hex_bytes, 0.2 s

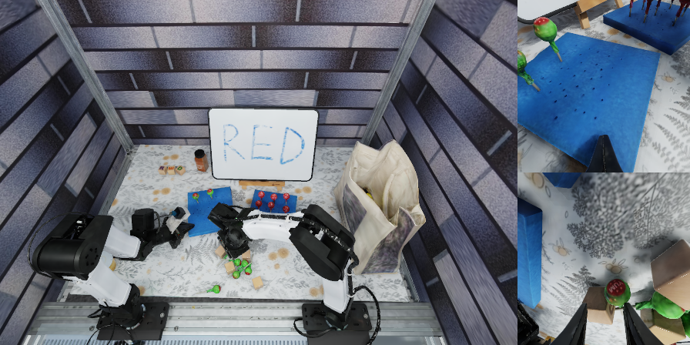R -108 832 347, -29 95 10, 56 25 -79, 36. L -256 843 435, 68 50 54, 60 5 -80, 0. Camera 873, 0 77 64, 100 0 0

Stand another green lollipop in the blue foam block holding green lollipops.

8007FD7FA800800800A1F7FD7FC7FB800800800FFF
